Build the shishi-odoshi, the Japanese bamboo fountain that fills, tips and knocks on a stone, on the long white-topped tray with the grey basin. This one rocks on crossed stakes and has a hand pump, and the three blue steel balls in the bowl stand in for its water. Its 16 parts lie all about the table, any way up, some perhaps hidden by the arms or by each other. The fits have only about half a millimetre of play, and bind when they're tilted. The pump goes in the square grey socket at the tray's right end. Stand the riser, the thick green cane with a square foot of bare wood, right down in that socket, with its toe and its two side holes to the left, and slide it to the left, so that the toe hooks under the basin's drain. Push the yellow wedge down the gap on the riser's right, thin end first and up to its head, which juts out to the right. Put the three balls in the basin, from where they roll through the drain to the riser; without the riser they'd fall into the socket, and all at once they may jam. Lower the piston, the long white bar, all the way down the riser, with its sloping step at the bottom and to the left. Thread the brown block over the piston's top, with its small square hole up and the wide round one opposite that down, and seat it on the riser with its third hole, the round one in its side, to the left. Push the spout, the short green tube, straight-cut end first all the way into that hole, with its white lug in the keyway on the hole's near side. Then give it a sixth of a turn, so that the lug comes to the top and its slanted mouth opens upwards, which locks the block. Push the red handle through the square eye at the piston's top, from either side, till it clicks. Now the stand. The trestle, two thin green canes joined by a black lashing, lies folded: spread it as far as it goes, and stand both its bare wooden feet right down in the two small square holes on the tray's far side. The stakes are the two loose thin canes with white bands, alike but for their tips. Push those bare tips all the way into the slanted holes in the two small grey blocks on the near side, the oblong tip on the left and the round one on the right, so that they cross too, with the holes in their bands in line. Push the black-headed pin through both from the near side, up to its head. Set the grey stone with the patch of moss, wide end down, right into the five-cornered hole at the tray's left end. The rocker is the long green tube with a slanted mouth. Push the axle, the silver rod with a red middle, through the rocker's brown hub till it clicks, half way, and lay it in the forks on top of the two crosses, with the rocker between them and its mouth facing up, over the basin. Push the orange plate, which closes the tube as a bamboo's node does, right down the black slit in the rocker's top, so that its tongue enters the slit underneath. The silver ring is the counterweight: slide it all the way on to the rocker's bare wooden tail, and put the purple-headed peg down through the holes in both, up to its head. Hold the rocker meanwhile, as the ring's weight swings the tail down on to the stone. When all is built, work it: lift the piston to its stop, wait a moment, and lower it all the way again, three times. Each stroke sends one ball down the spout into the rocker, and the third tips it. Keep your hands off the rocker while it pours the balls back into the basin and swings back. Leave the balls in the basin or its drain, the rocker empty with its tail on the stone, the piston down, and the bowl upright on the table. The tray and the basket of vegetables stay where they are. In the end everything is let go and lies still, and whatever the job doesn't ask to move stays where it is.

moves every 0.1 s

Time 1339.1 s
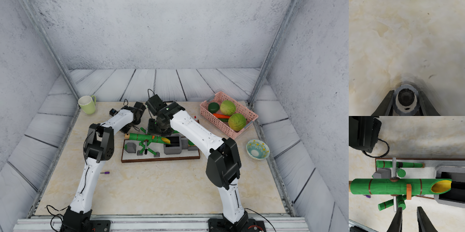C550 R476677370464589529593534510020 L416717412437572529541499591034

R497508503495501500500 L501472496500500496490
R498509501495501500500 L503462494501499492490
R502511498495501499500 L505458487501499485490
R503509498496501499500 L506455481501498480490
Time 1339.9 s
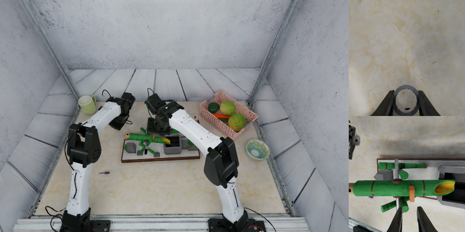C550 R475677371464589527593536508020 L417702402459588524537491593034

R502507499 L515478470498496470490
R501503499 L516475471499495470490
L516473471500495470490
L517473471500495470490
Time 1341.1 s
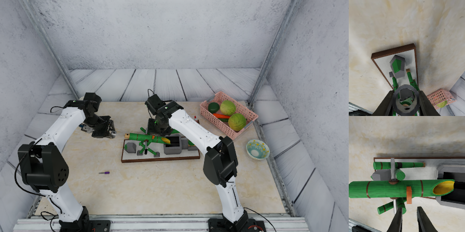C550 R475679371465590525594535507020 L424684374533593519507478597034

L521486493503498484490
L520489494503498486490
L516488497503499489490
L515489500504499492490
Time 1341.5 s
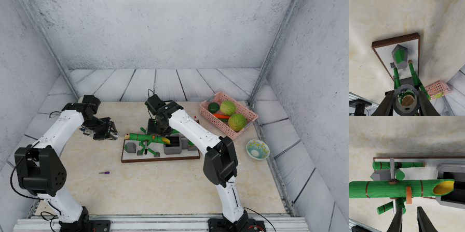C550 R475680371465590525594534507020 L427683371541589518503479598034

L515491502504499494490
L516493501504500495490
L517493501503500495490
L518493501503500495490
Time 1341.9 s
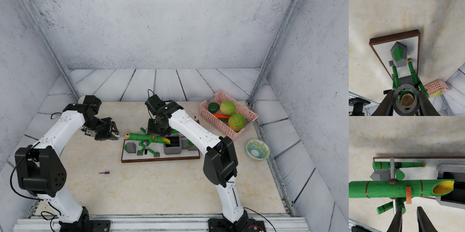C550 R475680371465590525594534507020 L429684372543588519502478598034

L515492501504500496490
L511493501504500496490
L509492501503500496490
L508491501503500497490
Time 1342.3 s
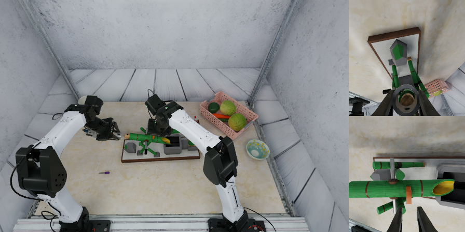C550 R475680371465590525594534507020 L431684371543588519502478598034

L508491501504500497490
L508491502504501497490
L507492501503501497490
L505495501502501498490
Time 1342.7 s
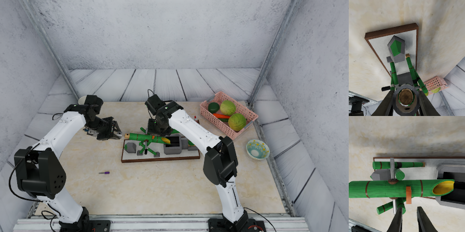C550 R475680371465590525594534507020 L432682372545587521502476597034

L503498501
hold
hold
hold
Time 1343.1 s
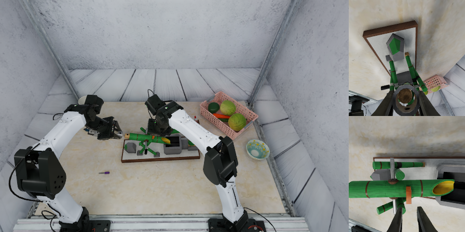C550 R475680371465590525594534507020 L433682372546586521502475597034

hold
R497504501 L500500499497498500490
R495509503501499501500 L501500499495497500490
R495509503 L502500499495497500490
R495509504 L502500500495497500490
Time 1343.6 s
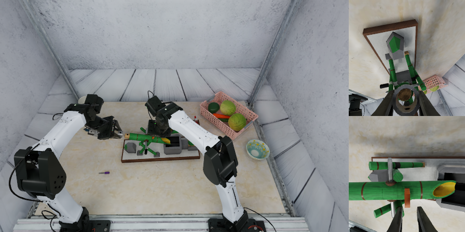C550 R475682371465590525594534508020 L433681372546586522500476597034

R494507505502499501500 L501503499494497500490
R494508505 L501504499493497500490
R494511504 L501505500493497500490
R495509504 L501506500493498501490
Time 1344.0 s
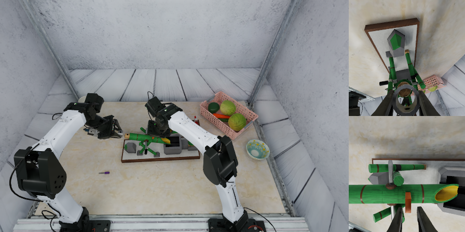C550 R474683372464590526593535508020 L434680372546586521497478598034

R495510504 L500508500494499501490
R494512504 L500508500495500501490
R495512503 L499508500496500501490
R496511503 L499508501496500501490
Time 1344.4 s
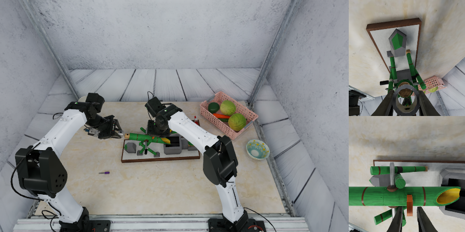C550 R474683372463589527593536509020 L434680371546587519497481598034

R497512502 L499507501497500501490
R497512502 L499504501
R497512501
R497512501
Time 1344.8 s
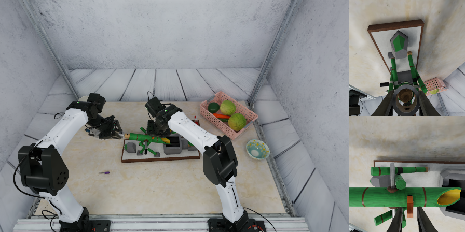C550 R473684373463589527593536509020 L434682372545588517497483598034

R497511501
R498508500
R499504500
hold
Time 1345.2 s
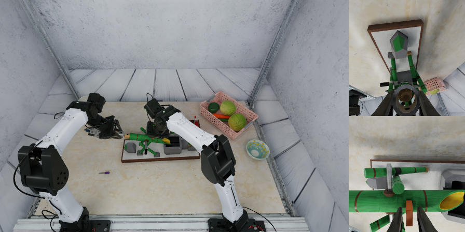C550 R473687373464590526593535509020 L434682372545588517497483598034

hold
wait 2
R500499500501500500488
R500499500501500500488
R500499500501500500494
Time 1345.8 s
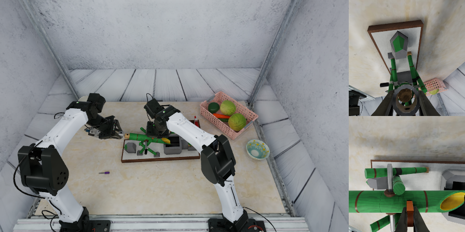C550 R473687373464589526593535509008 L434682372545588517497483598034

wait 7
R501501498499500499500
R501503497
R501505497498499499500
R500508496497499499500
R500509495497499499500
R500510495496499498500
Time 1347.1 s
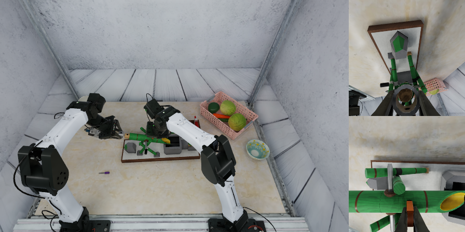C550 R472687373464589527593535509008 L434682372545588517497483598034

R500510495496499498500
R500509495496499498500
R500509495496499498500
R500509495496499498500
R501509495497499498500
R500509496497499498500
R500508497
R500508497
R500508497
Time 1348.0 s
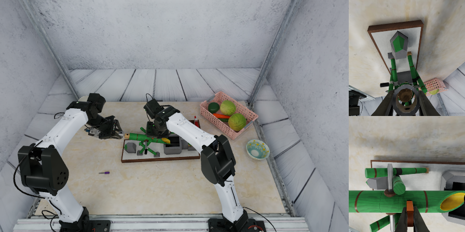C550 R472687373464589527593535510008 L434682372545588517497483598034

R500508497
R500508497
R500507497
R500507497
R500507497
R500507497
R500507497
R500507497 L501501499
R500507497 L502502499
R500508497 L502502499
R500507497 L502502498
R500507497 L501503497
R500507497 L501503497
R500507497 L502503497
R500507497 L503503497
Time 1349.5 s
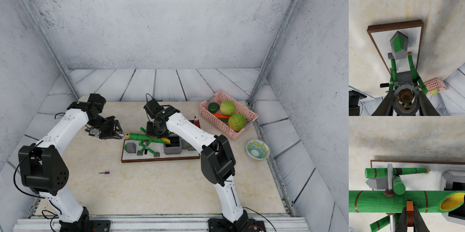C550 R472687373464589527593535510008 L434682371545588516497483599034

R500507497 L504502498
R500507497 L504502499
R500507497 L504501500
R500507497 L504501500
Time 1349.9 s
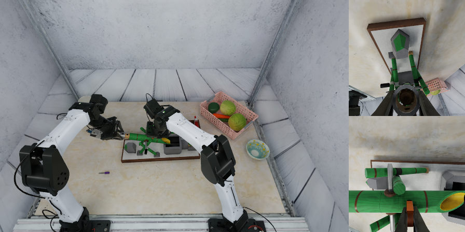C550 R472687373464589527593535510008 L436683371545588516497483599034

R500507497 L502500500
R500507497
R500507497
R500507497 L501500500
R500507497
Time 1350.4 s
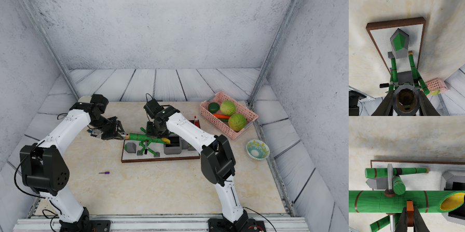C550 R472687373464589527593535510008 L436683371545588516497483599034

R500507497 L501500499
R500507497
R500507498
R500507497
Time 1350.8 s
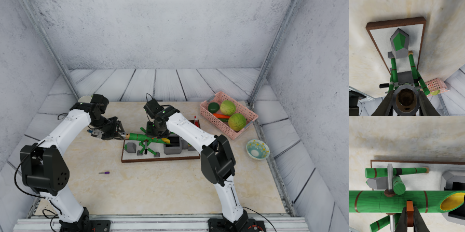C550 R472687373464589527593535510008 L437683371545588516497483599034

R500507497
R500507497
R500507497
R500507497
R500507497
R500507497
R500507497
R500507497
R500507497
R500507497
R500507497 L502499500501500499490
R500507497 L503500500
R500507497 L505500500501500498490
R500507497 L506500500
R500507497 L508501501
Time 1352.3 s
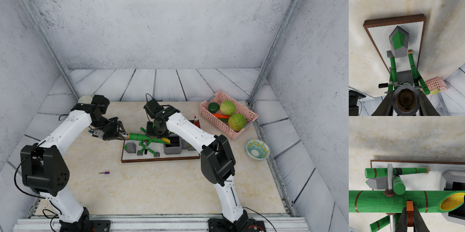C550 R472687373464589527593535510008 L438684371546587517497483598034

R500507497 L510502501
R500507497 L510502501
R500507498 L510502501
R500507498 L508501501
